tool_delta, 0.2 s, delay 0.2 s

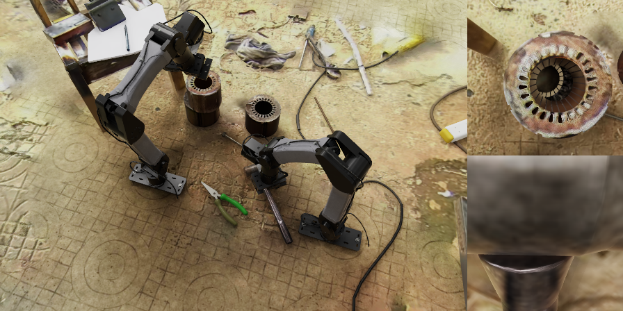R 117 1121 539, 1 100 -1, 93 -1 36, 59. L -133 833 824, 12 89 43, 95 1 -30, 92. Camera 1135, 0 86 52, 100 0 0

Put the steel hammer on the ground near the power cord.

R501499500500501500495
